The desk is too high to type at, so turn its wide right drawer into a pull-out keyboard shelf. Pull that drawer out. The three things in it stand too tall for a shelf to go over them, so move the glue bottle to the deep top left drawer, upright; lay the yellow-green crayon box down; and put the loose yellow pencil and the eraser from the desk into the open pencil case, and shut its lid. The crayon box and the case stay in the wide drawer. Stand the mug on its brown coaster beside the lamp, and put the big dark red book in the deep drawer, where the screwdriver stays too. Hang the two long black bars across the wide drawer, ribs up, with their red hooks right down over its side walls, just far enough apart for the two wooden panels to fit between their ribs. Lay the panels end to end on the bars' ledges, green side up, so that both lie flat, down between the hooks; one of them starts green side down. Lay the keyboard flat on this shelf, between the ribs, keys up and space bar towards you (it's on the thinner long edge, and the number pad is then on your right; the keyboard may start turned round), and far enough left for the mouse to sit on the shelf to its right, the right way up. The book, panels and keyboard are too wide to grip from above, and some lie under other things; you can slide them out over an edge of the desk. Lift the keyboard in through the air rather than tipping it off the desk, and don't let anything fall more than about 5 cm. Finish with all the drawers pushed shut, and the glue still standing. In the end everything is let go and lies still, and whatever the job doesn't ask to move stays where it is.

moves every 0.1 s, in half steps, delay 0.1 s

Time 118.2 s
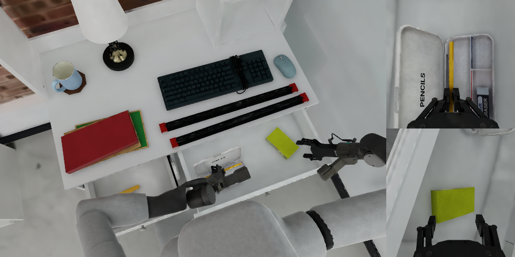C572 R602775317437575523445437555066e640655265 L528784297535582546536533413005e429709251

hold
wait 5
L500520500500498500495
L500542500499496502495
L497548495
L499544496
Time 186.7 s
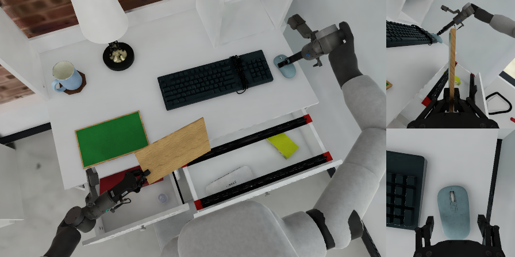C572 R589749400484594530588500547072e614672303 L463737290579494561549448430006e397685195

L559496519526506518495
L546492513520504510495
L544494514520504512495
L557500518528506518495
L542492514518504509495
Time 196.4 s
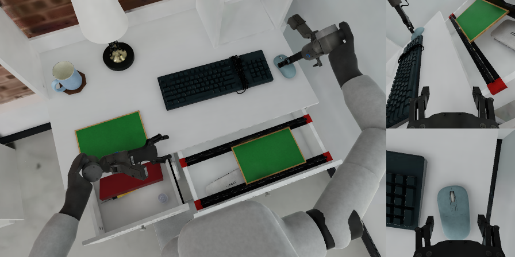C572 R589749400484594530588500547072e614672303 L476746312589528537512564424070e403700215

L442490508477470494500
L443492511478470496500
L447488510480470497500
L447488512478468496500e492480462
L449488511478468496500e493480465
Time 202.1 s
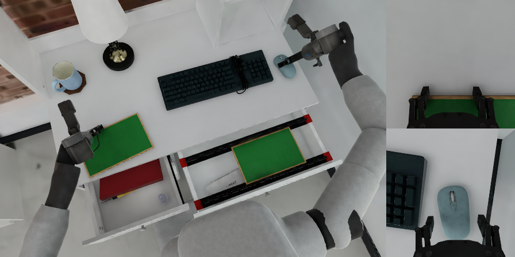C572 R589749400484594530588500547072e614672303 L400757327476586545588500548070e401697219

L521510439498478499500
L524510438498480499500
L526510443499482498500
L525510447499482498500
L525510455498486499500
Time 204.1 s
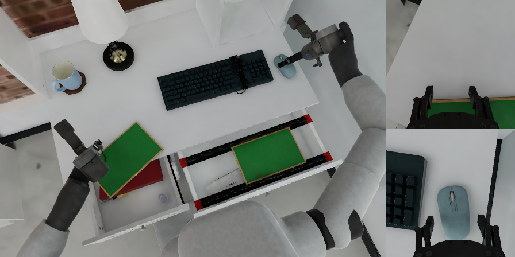C572 R589749400484594530588500547072e614672303 L404748309461583539575505566048e398691209

L506508479501528525491
L502506478501530525500
L505508476500532523500e489466466
L503506476502530521500
L500502477504530522500
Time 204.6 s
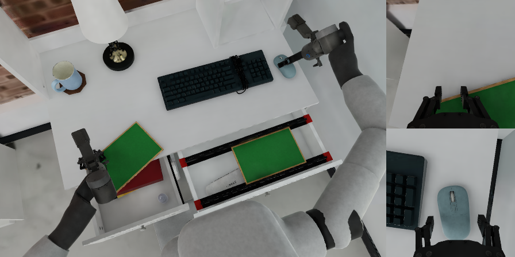C572 R589749400484594530588500547072e614672303 L405749305455571553587522544031e396686201

L501504473502532521500
L502508471500532521500
L501506473503532519500
L501506473503532518500
L500506471503530518500
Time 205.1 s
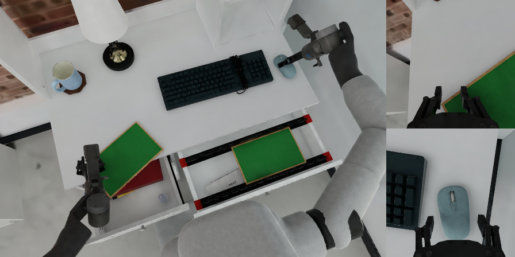C572 R589749400484594530588500547072e614672303 L406747301461559570590539518031e395675191

L500506471505532518500
L500506469505532518500
L495508467505530520500
L494506469505530520500
L494506469505530518500
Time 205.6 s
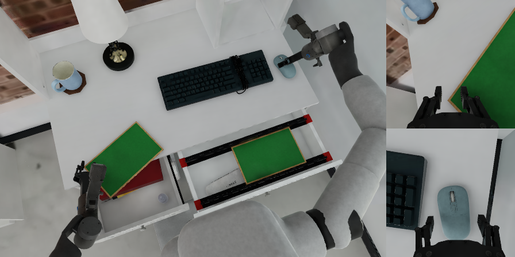C572 R589749400484594530588500547072e614672303 L407746296475547585584554495031e396664184

L494506471507530519500
L494506469507530519500
L494506469507530519500
L494506469507530521500
L494506471507530521500
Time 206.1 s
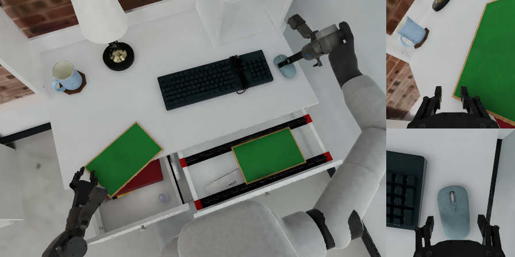C572 R589749400484594530588500547072e614672303 L407745290495536593569569477031e397658181

L494504471509530519500
L492502471509528519500
L492504471509528519500
L493502473511530520500
L494504476511530520500
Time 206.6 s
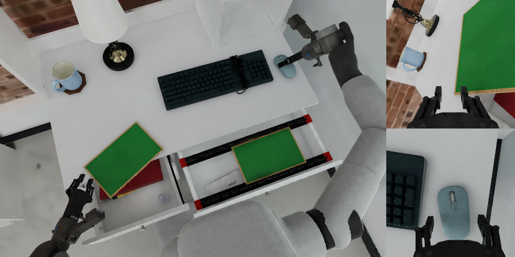C572 R589749400484594530588500547072e614672303 L408744283517527595547582468031e397657181

L494504476511528520500
L494502477512528522500
L495502480512528522500
L495500482513528520500
L496498484515528521500
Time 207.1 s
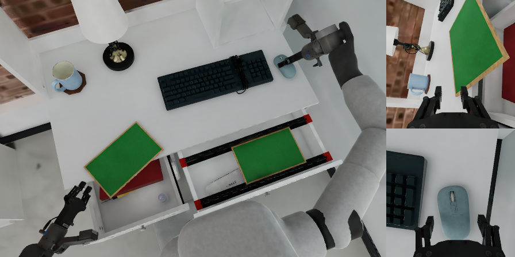C572 R589749400484594530588500547072e614672303 L409745277539522589520593468031e396661182

L496498484515526521500
L496500486515526521500
L496502486514528523500
L498506491514526523500
L499510496513524520500
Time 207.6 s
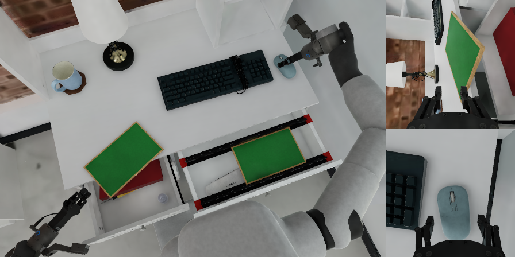C572 R589749400484594530588500547072e614672303 L409746272558520579494598479031e396666184

L501526504507514510500
L501534513
L506534510
L505528505
L503524503
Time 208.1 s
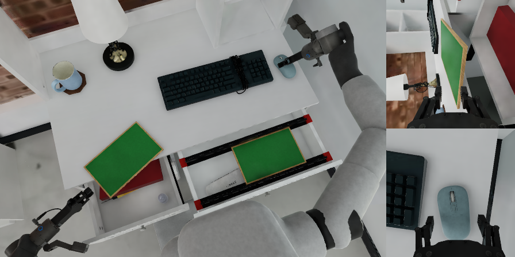C572 R589749400484594530588500547072e614672303 L411752274563520575486598485031e395673187

L502522501
L502520501
L502518501e505518495
L504518501e505518495
L502518501
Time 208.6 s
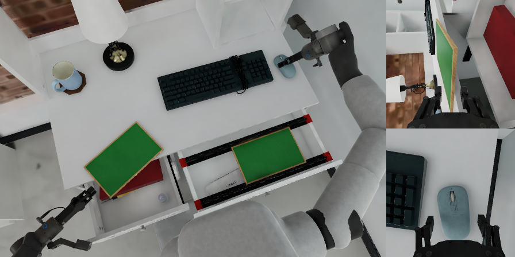C572 R589749400484594530588500547072e614672303 L411756275563520575486598485031e396677188

L501514498
L499506498
hold
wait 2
L508504508
L515504519
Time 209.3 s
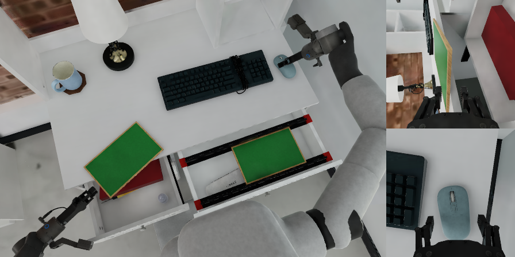C572 R589749400484594530588500547072e614672303 L412758275563521575486598484031e396679188

L523500527
L522498531
L524498532
L524496532
L515496519
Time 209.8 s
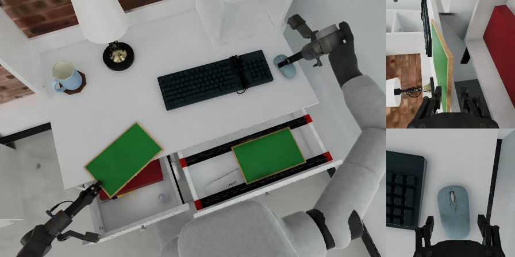C572 R589749400484594530588500547072e614672303 L417759281563522575486598484031e396681189

L504496507
L499498504499500502469
L501498504499500502469
L499496504502500501483
L498502499499500502491
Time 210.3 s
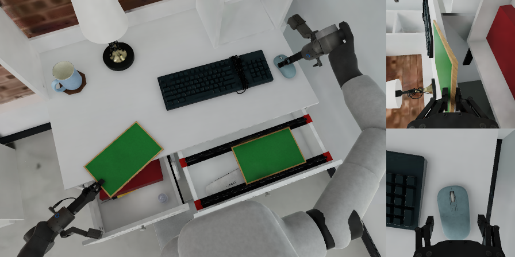C572 R589749400484594530588500547072e614672303 L418759283563521575486598485010e396681190

L498502499499500502491
L498502499500500500491
L500486500505500497491
L500472500508500494491
L501460498511500491491
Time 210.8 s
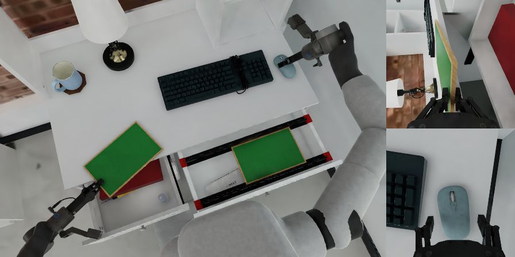C572 R589749400484594530588500547072e614672303 L418757283563519575487598487009e396681190

L502456499514500487492
L502454499514500487493
L501456498511500489495
L499468502508500492495
L503486503504500495495
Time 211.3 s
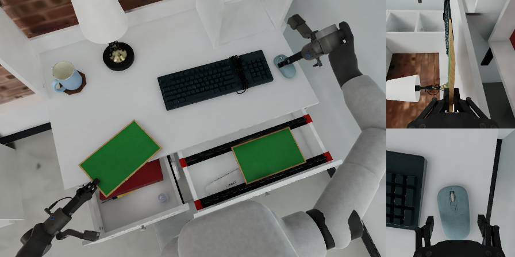C572 R589749400484594530588500547072e614672303 L418747282564506576495600496006e396680189

L503492503
L501492502
L501492502
L501492502
L502494501
hold
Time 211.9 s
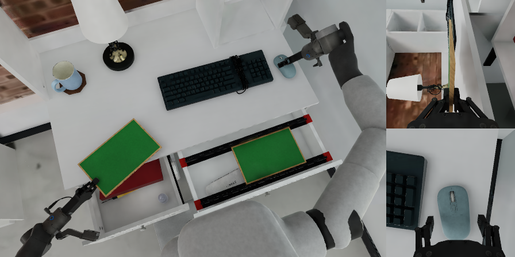C572 R589749400484594530588500547072e614672303 L418746283564505576496600497006e396680189

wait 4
L525500501499506498495
L549498501498512493495
L568498501496516493495
L573498500495518495495
L573496498497518495495
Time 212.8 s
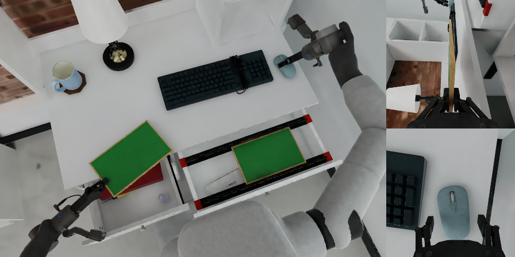C572 R589749400484594530588500547072e614672303 L430746282572503569501600494006e396681190

L571496497499516498495
L574498496496514499495
L574498496496514499495
L572498493498514501495
L573500491499514504495
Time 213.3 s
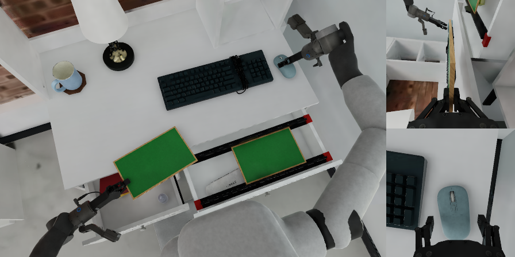C572 R589749400484594530588500547072e614672303 L447746281580504560501600491006e396682190

L573500491499512504495
L573502491499512504495
L574502490498512506495
L574504490500512506495
L571508491502512507495e509526498
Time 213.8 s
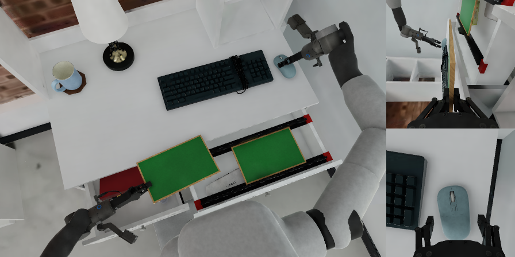C572 R589749400484594530588500547072e614672303 L465747279585509551496599490006e397684191

L571516493502512509495e510530501
L564516493500508506495
L543508494501506504495
L533514495501506504495
L530520498502504507495
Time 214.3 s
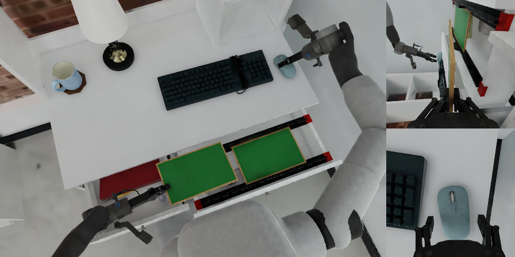C572 R589749400484594530588500547072e614672303 L480750277589514544488599492006e399689192

L529520500502502507495
L525516499500502506495
L522512496500502506495
L518510497
L516510496499502502495
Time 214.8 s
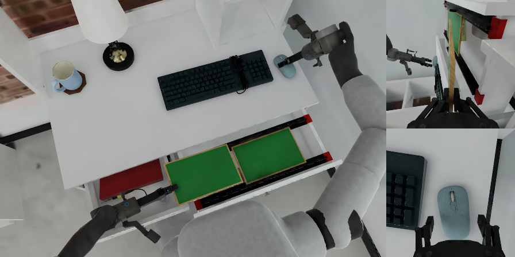C572 R589749400484594530588500547072e614672303 L486754277588518544483598493006e399692193

L513512497499504504495
L513510497
L513508499501502504495
L508506500
hold
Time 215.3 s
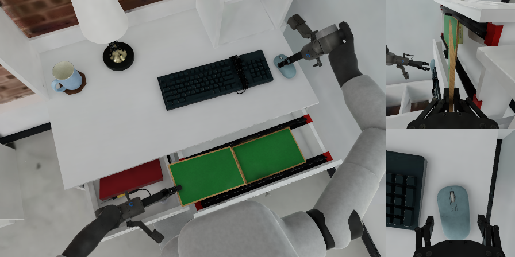C572 R589749400484594530588500547072e614672303 L489756277588521542480598493006e400693193

hold
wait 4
L500514500
L498530499
L502536501
L508534502
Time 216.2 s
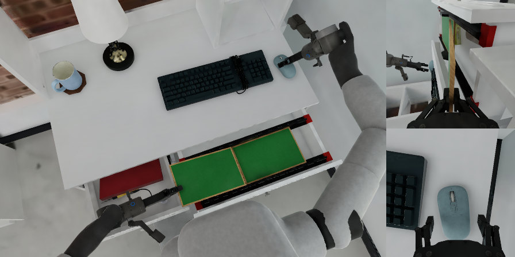C572 R589749400484594530588500547072e614672303 L489759277589521541480598494006e401696195

L529520508
L546508515
L555500518
L555500518
L550500516
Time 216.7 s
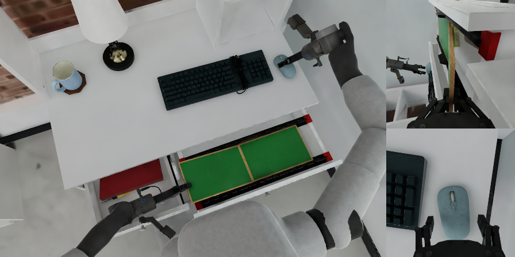C572 R589749400484594530588500547072e614672303 L500763281588521542480598493006e405703198

L546500515
L534500512
L527500508
L513500504
L504500501
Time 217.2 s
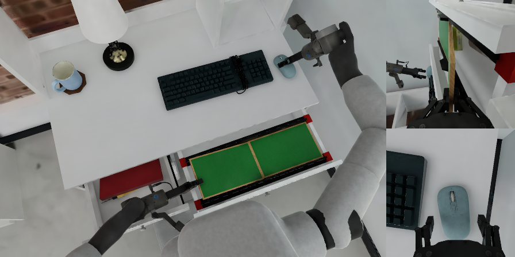C572 R589749400484594530588500547072e614672303 L507763284588521542480598493006e408708201

L500506500494498513514
L500512500489498526509
L501512498489500530514
L499508502492502529508
L501508502490500528513
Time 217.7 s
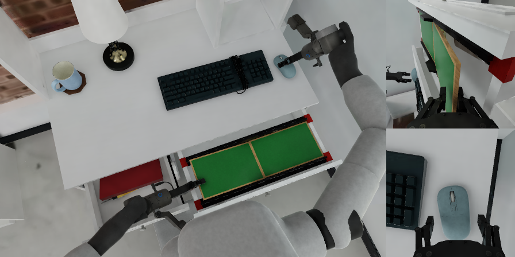C572 R589749400484594530588500547072e614672303 L508766283583540540462592486019e407706201

L501510502489500530509
L504512501490502528507
L503514503492500529500e514520516
L494508498496500515500e506508502
L487498494
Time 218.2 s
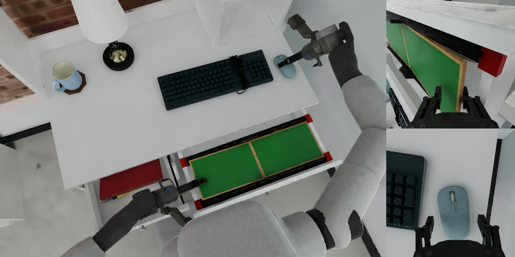C572 R589749400484594530588500547072e614672303 L507770284569564535440577478031e407707205

L470488487
L467476484
L468450483
L469430483
L479456492
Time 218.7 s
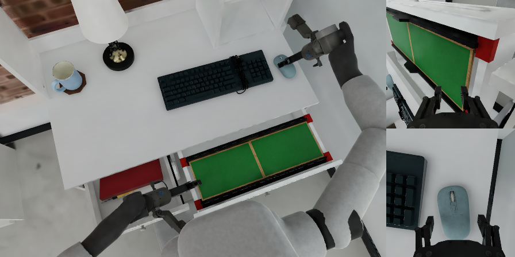C572 R589749400484594530588500547072e614672303 L500760280569563534441577477031e403701201

L490488499
L496502499
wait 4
R498514499498494499500
R496528499498486499500
R501538498498490499500
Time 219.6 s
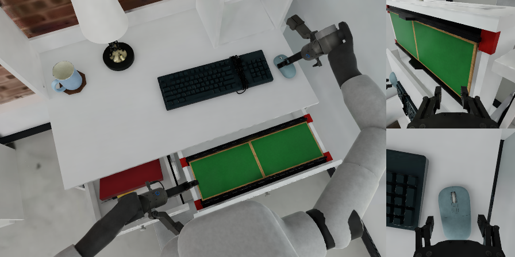C572 R588751400483594529586500550072e613673304 L499759280569564535440577478031e401698199

R506542500
R505528497
R501510496
R500502500500500500468
R500502500500500500468
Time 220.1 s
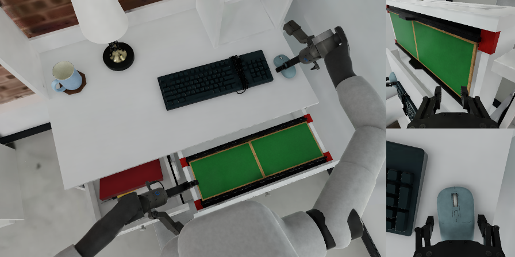C572 R589757399482594528585500553062e611674305 L499759280569564535440577478031e401698199

R500500500500500500479
R500500500500500500484
R500500500500500500484
R500500500500500500484
R500480500
R500458500
R501436502
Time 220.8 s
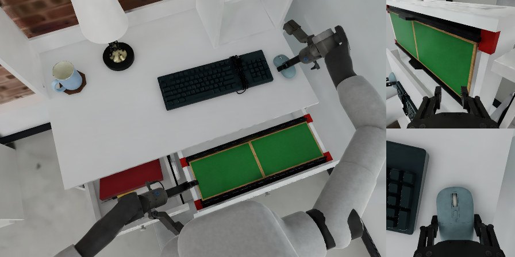C572 R588755399482595527585501553057e612673305 L499759280569564535440577478031e401698199

R502430501
R501456502
R501486502
hold
hold
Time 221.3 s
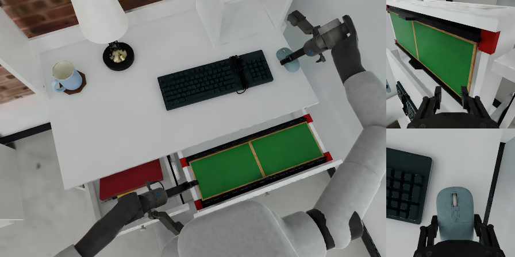C572 R588745399482594528585501553057e615669303 L499759280569564535440577478031e401697199

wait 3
R516500480 L480492498487494501500
R530500459498498501490 L459484497475488499500
R536500446 L454480502480486498468
R531502440498500501490 L456484500482486499468
R530504438496502501490 L462486495480486498481
R526504437 L462486494482486499500
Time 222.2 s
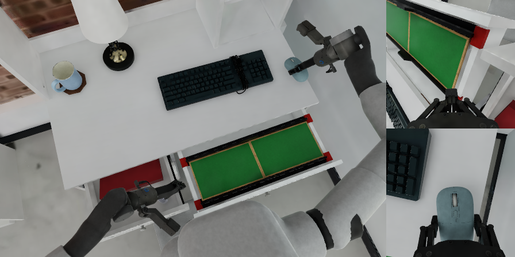C572 R596745388482595526585502553057e624668294 L490756278567569529445571457000e399691197

R524504436498502499490 L461488491482486497500
R524506436 L460488489482486497500
R520506435499502502490 L459490484482484497500
R519508433 L459492482483482495500
R516508434500502500490 L462494479483482495500
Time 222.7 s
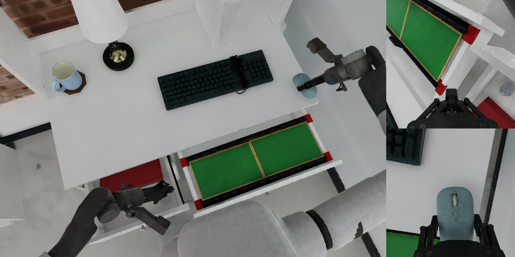C572 R604747369482595525586503550057e635665278 L479752274565571525456563436000e396681192

R513510433 L464496473483482495500
R512512429500502500490 L465496469483482493500
R514514429500504500490 L465498469483482493500
R511518430 L466498466485480494500
R509520432499504502490 L467498462485480494500
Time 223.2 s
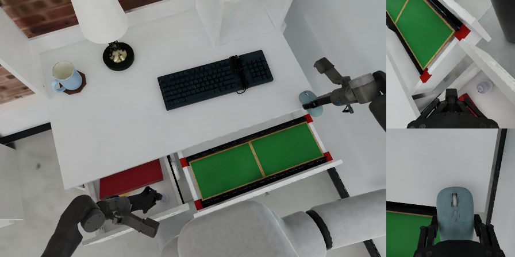C572 R607750354483595526588503548057e640660265 L471751268565571526470555422000e395670187

R509522432 L468500460485480494500
R508528434502506501490 L470500460485480494500
R506534435502508499490 L469500456485478494500
R506536433501506498490e498468468 L470500458487478494500
R504542441501508498490e498470479 L471502456487478494500
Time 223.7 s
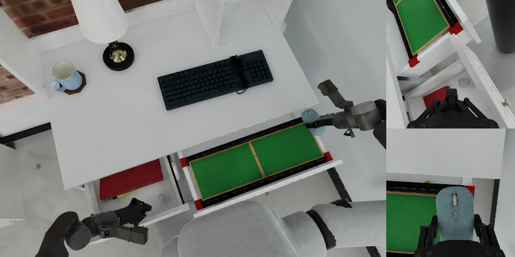C572 R609757336484595529590502543057e642654252 L461750258564571530492545411000e398652181

R509548444501510498490 L471502456487478494500
R507550446502510499490 L470502458489478495500
R505530466501508498490 L465502453488472492500e518438503
R498510485 L461504445486466492500e521436506
L459510441485464494500
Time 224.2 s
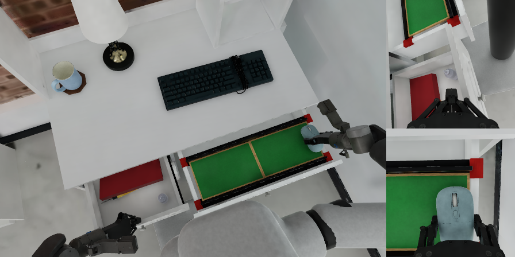C572 R611766326488594531593500536057e642650249 L454750248561570537513538408000e402639179

L457508444486464492500
L458510449488464492500
L459514453490462493500
L464516457490462491500
L465518461490462491500
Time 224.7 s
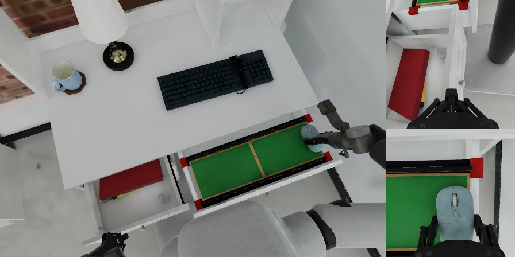C572 R611766326488594531593500536057e642650249 L444752237552569550545527415000e405630180

L466520466492462492500
L469522469492462492500
L472526473493464490500
L475530478494464490500
L477536485497464489500
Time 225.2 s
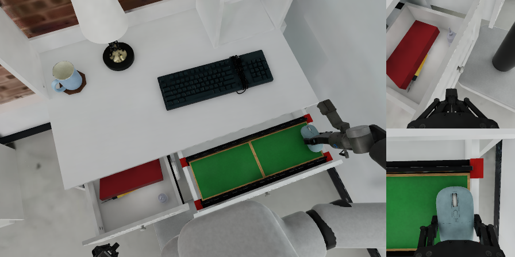C572 R611766326488594531593500536057e642650249 L435757230539569562574517434000e404633181

L482538489497464487500
L485542494497466487500
L490542497497470487500
L494532500499480489500
L498526501500486492500
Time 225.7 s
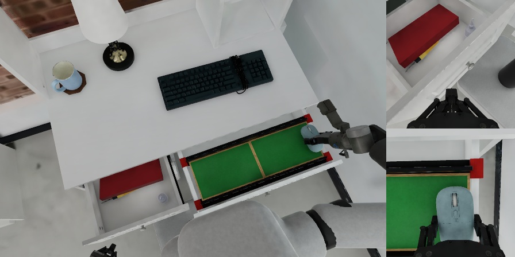C572 R611766326488594531593500536057e642650249 L431766230526566570591507459000e399644181

L498522501500488494500
L499520502499488496500
L498518501499490496500
Re498492506 L499516502499492496500
Re498492508 L498516501499492496500
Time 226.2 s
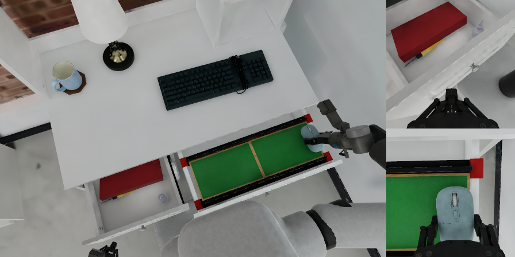C572 R611766326488594531593500536057e642650249 L430771231522564573595502469000e398651181

L498514501501492496500
L500512500501494496500
L501508498
L499504496
L499502496
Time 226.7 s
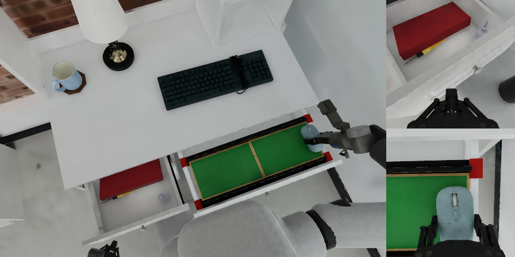C572 R611766326488594531593500536057e642649250 L430773232521563575596500473000e397654181

L501502496
L501502498
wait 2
R500516500
R500530500
R504536495
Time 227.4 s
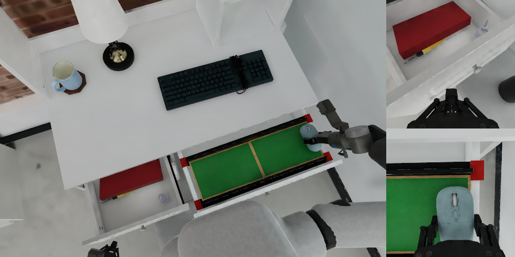C572 R610768327488594531593500536057e642650251 L430773231521563575596500473000e397654181

R504532495
R504518495
R503508497
R505502497498500499515
R505502497498500499515
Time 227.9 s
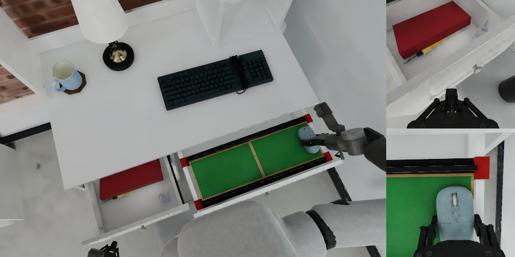C572 R610772326488594531593500536058e642652254 L430773231521563575596500473000e397654181

R505502497498500499511
hold
hold
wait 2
R500478500
R500454500
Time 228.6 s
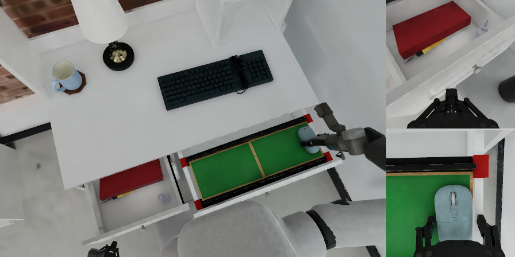C572 R611771325488595529593501536070e642651253 L430773231521563574596500473000e397654181

R498432506
R498422506
R498450506
R498482506e497488495
R498498499e499492504
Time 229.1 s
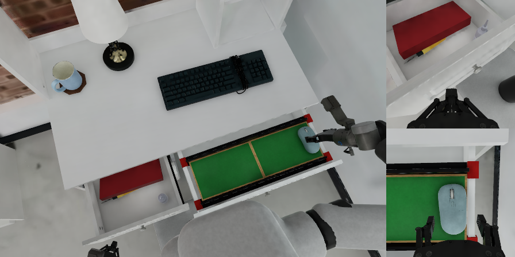C572 R611759326488595530593500536070e641647246 L430773231521563574596500473000e397654181

hold
hold
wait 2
R481494515
R464488533498498499500
R447486547498494499500
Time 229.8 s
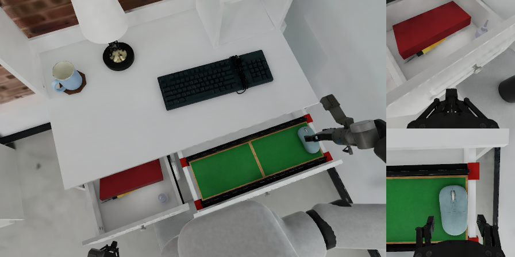C572 R608758329488595529593501536070e641648250 L430773231521563574596500473000e397654181

R448486552
R446486551499496502500
R445486549498496501500
R446488551498496499500
R444490551498496499500
